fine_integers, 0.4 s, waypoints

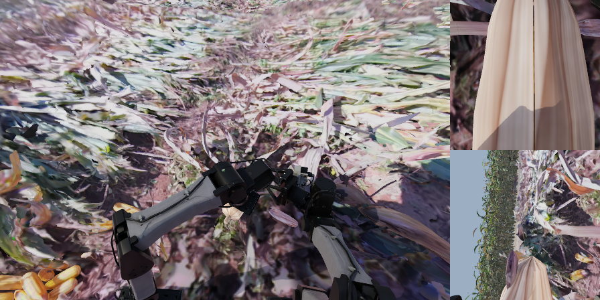R 340 -144 430, 65 76 -8, 1 -12 -99, 92. L 258 -41 431, 48 -8 -88, -43 -89 -15, 61. Camera -113 -19 1023, 70 5 -71, 6 -100 -1
34039,-14367,42965,-16079,5159,-6019,9200,25809,-4074,43123,-29207,7281,-7731,6051

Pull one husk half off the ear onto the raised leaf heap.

30554,-12332,44356,-15139,3874,-5004,9200,26891,-2177,44552,-28070,6876,-8428,5367
